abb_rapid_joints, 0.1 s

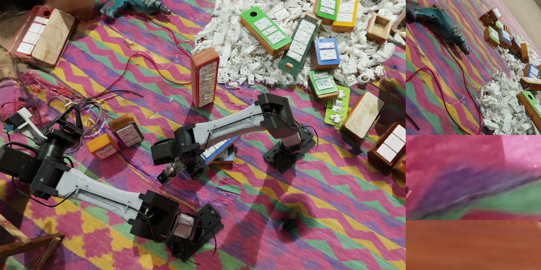R joints 62 112 89 -66 0 -29, 177 102 76, 1 2 -100, 100 1 1, 94. L joints 30 100 99 -44 71 -1, 430 294 341, 67 -71 -23, -41 -60 68, 93. Camera -26 212 1073, 24 -20 -95, -65 -76 0
T_ROB_R: MoveAbsJ [61.7,112.5,89.5,-65.7,0.1,-29.0], vmax, fine, tool0;
T_ROB_R: g_MoveTo 94.2;
T_ROB_L: MoveAbsJ [29.9,100.4,99.5,-44.5,71.4,-0.9], vmax, fine, tool0;
T_ROB_L: g_MoveTo 92.7;

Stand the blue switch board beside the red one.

T_ROB_R: MoveAbsJ [62.0,112.6,89.2,-66.1,0.1,-28.7], vmax, fine, tool0;
T_ROB_R: g_MoveTo 94.6;
T_ROB_L: g_MoveTo 94.6;
